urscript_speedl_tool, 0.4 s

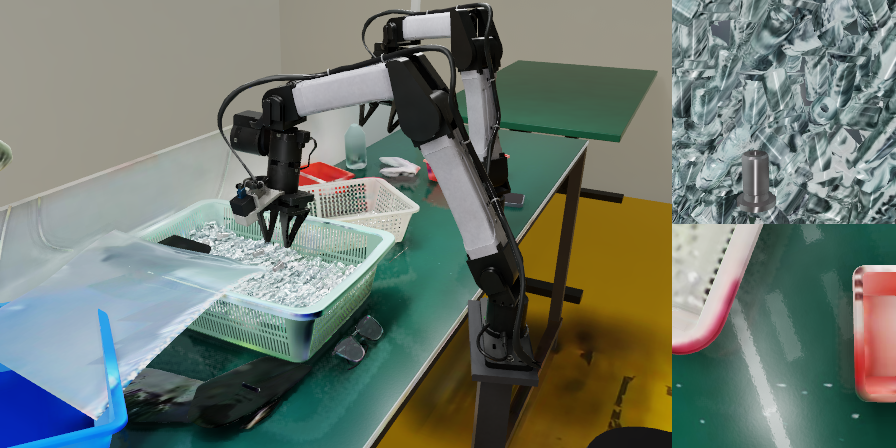R 99 397 1566, -41 84 -36, -66 0 75, 91. L -104 479 1069, -12 99 -12, -81 -2 59, 41. Camera 586, 0 39 92, 100 0 0

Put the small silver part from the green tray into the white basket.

speedl(in_tool([0.000, 0.000, 0.000, 0.00, 0.00, 0.00]), a=5) # right
rq_move(0) # right
speedl(in_tool([-0.002, 0.000, 0.064, 0.00, 0.00, -0.01]), a=5) # left
rq_move(143) # left
